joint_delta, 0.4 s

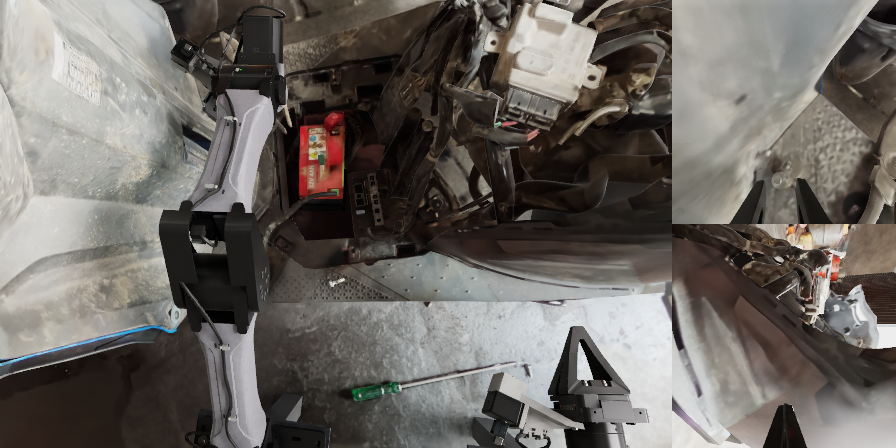R joints 13 6 18 -23 8 -84, 221 -174 215, 97 10 -20, 21 -7 98, 0. L joints 4 146 123 -46 -40 -55, 552 358 36, 23 66 -71, 92 -38 -6, 23. Camera 229 69 785, 17 8 -98, 11 -99 -6

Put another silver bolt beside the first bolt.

L506531513500500499501
